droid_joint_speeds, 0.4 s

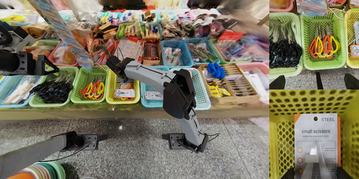R joints 48 136 118 -53 17 45, 396 56 84, 43 3 -90, 2 -100 -3, 64. L joints 13 78 99 -85 7 12, 277 353 328, 47 -2 -88, -2 -100 2, 92. Camera 54 -11 575, 46 0 -89, -1 -100 -1

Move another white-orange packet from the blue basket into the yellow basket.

[0.00, 0.03, 0.04, -0.03, -0.01, -0.01, 0.39, 0.00, 0.00, 0.00, 0.00, 0.00, 0.00, 0.00]
